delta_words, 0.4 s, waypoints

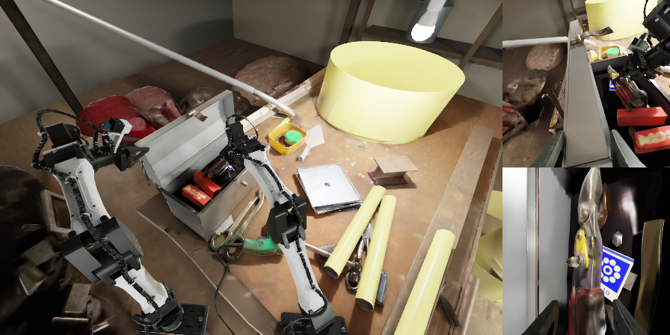R -82 633 634, -32 74 59, 68 61 -40, 50. L -347 460 515, 59 30 75, 73 19 -66, 43. Camera 846, 1 74 68, 100 -1 0

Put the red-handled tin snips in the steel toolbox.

R right 3 down 6 near 5 tipnear 2 cw 1 tipright 2 open 1 L tipaway 0 close 23
